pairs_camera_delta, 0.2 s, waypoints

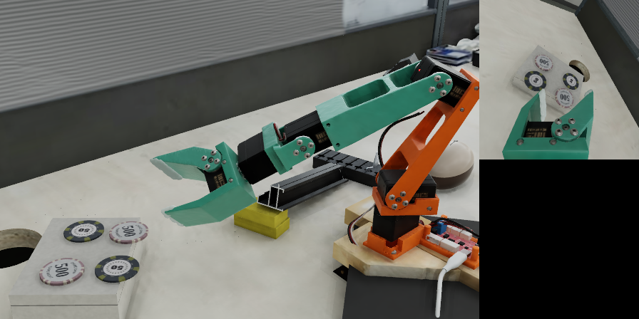R -61 37 537, -86 46 21, -28 -79 55, 43. Camera 352, -1 -91 -42

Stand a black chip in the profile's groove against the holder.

position x=-13 y=+6 z=-12 rotation rx=-6.7 ry=-1.1 rz=+3.5 grip=+1
